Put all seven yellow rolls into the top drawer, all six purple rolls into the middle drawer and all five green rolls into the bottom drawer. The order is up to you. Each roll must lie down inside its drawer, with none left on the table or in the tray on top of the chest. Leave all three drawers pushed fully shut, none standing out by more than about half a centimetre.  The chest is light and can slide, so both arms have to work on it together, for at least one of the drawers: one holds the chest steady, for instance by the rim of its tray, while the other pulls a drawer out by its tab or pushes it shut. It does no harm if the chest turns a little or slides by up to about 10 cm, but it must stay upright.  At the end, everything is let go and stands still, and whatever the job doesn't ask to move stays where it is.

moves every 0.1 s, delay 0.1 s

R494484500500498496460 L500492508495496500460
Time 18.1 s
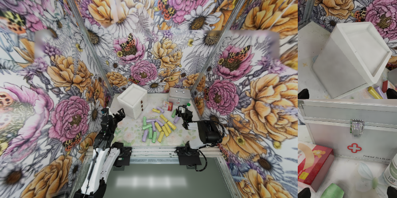C550 R592698383498531595600499502094 L439647341494532595582448522094

R488469501500495492460 L500483516490492500460
R468453503499491484475 L499479528484486501470
R450444506498488478500 L495480535482480501491
R435463504489486472500 L491490535480475503495
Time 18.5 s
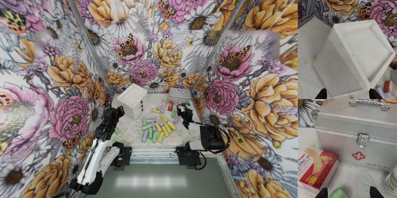C550 R586687384494529595599492509052 L441643349490543590581452532049

R434485500481488467500 L489497533480472504500
R440508498474488464500 L488501529481470506500
R445521496471488462500 L487504527482469508500
R454532495468488463500 L485506525484469509500
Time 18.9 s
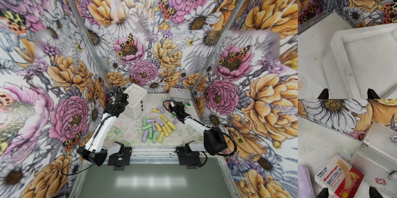C550 R562675387485538591592471527051 L443643364472561575574464557046

R457536492467487464500 L485511524484470511500
R463536490467486468500 L484516515487474511500
R467536488467485471500 L484517506489479511500
R473536486467484474500 L485509494494486509500
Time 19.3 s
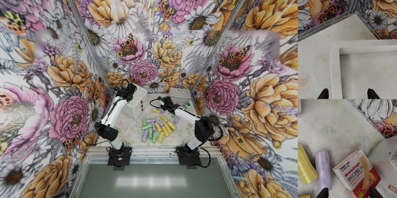C550 R541684390489570571571456555051 L442648378449569551556482581046

R475536485467484477500 L487498491498491507500
R477536483468484481500 L490492490500495505500
R478535481468484483500 L492491493500496505500
R481534479469485486500 L493491494500497505500
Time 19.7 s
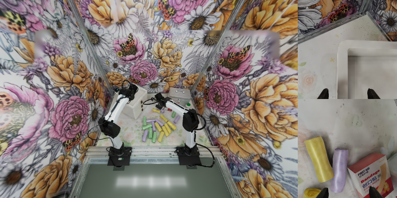C550 R531693392496588548554461575051 L440651377444570544550487585046

R483532479470485487500 L493491495500498505500
R489531477473487489500 L495496496500499504500
R494529477475488490500 L497498497
R500520477481492492500 L499499498
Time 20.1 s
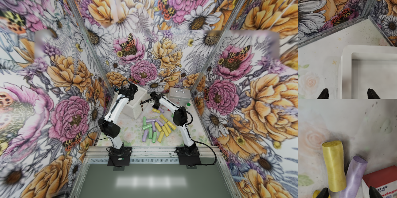C550 R524703392500596527541476588051 L439649376440568543549487586046

R502510479486494495500
R504503481491496496500
R502500485493497498500
R500500489495497498500
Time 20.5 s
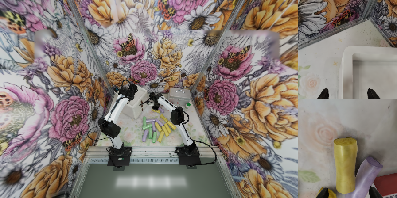C550 R524706389503599517536483592051 L438649376440567543549488586046

R499499491496498499500
R499501493497498499500
R499504494497499499500
R500504496
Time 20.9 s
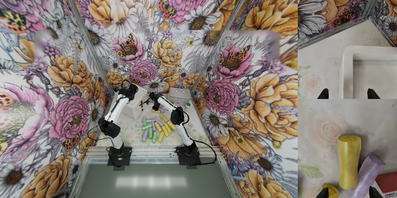C550 R524705387503599514535485593051 L438649376439567543549489587046

R500503498
hold
hold
hold
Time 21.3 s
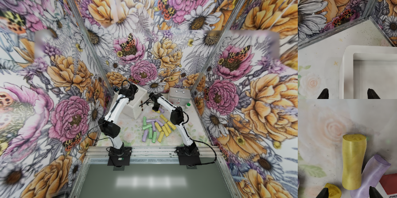C550 R524706386504599512534487593051 L438649376439567543549489586046

hold
hold
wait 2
R503515506 L498510504
R507531510501502500500 L496519508
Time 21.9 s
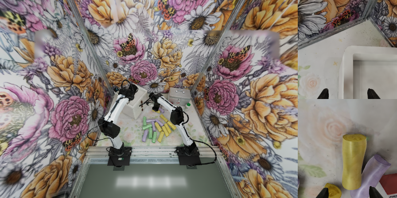C550 R524706386504599512534487593051 L438649376440567543549488586046

R510545511 L494524509
R509550512 L495522511
R507541514 L494516510
R505533515503501502500 L495512509502500498500
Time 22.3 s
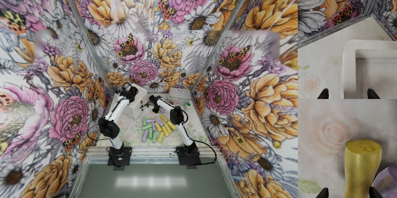C550 R525717386506599510534488593051 L438656377439567542549491586046

R504526510 L495509507502500498500
R504522506 L495508506
R505517505 L496506505
R505516504 L497505504
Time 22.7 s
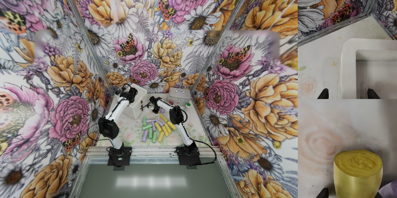C550 R525723389504599513534487593051 L437661378439567543549489586046

R505517504 L498503503
R505518504 L498503501
R505517504500502500460 L497501501500500499462
R505516504500502500460 L497500501500500499462
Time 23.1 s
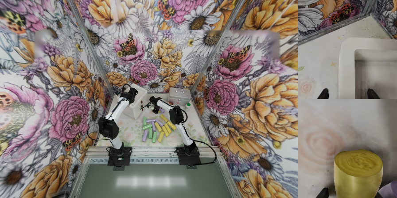C550 R525723389503599513534487593042 L437662379439567544549488586037

R507513504500502499477 L497499501500500499480
R508510504500502499484 L498498502500500498491
R507507504500502499484 L498497502501500498491
R507504504500502499484 L498496502501500498491
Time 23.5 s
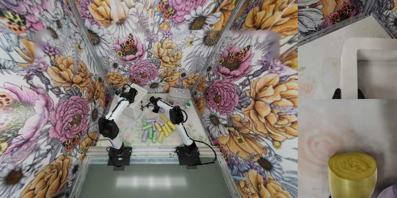C550 R524723389503599513534487593027 L436662379439567543550489586017

R508493504 L499496502
R508482504 L498496502
R512472503 L498496502
R517467501 L498496502
R540463493498502498490 L498496502
R557454488498501499490 L499496502
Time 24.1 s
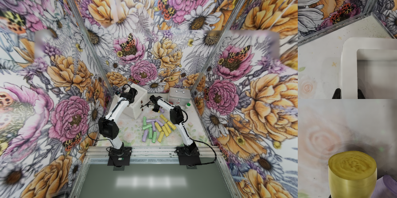C550 R526719389503599512534488593027 L436662379440567543550490586017

R575446485499501501490 L499496502
R582446484499501503490 L499496501
R584457484499499503490 L499496501502498499490
R583469482497498503490 L499496501502498499490
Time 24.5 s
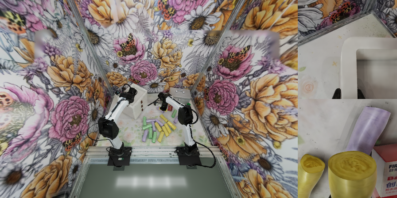C550 R548706385504600509538490592027 L436662379441568543551490586017

R583481481496496502490 L500496501502498499490
R582486481496496503490 L500496502503498500490
R582495483496495503490 L500496503504498500490
R581502485496495503490 L500496504504498500490
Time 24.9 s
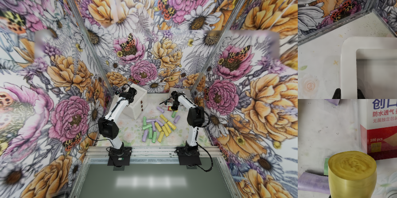C550 R576701381502600504540496591027 L436662378441569542551491586017

R575517489497494503490 L500497504504498500490
R569528494497494503490 L500496504504498500490
R549537499499494502490 L500496504504498500490
R533545503499494502490 L500497504504498500490
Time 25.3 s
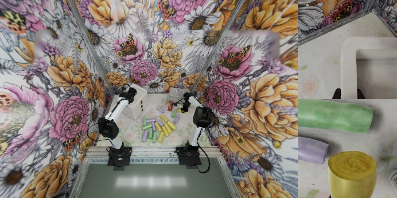C550 R602706378499600500541500591027 L436662378441569542551491586017

R515544501499495502490 L500497504504498500490
R505537502500496502490 L500497504504499500490
R502525502 L500497504504499500490
R502519501 L500497504503499500490
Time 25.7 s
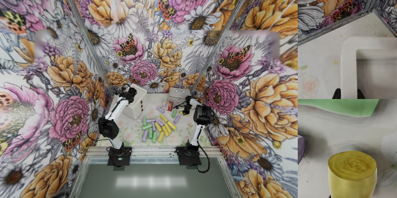C550 R608719379498600498537503593027 L436662378441569541550491586017

R502513499 L500497504503499500490
R501510497 L500497504503499500490
R501507496 L500497504503499500490
R501505494 L500497504503499500490
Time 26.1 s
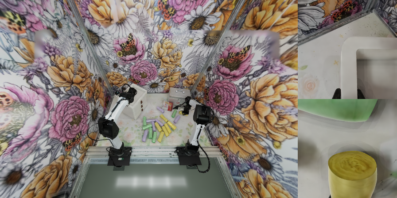C550 R608722380499600500536500593027 L436662378441569541550491586017

R501505493 L500497504503499500490
R501506492 L500497504503499500490
R500504494 L500497504503499500490
R501502496 L501497504
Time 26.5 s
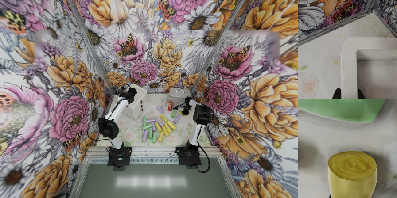C550 R607723380498600499536501593027 L436662378440569541550491586017

R502500498 L501497503
R502500498 L501497503
R501500499 L501497503
L500497503
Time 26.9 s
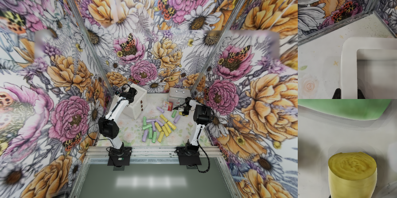C550 R608723379497600499536502593027 L436662378440568541549491587017

L501497503
L501497502
L501497502
L500497502
L500497502
L501498502
L501498502
L501498502
R500499499500500500526 L500497502
R500499500500500500526 L500498502
R500498499500500500519 L500498502
R500497501 L501498502
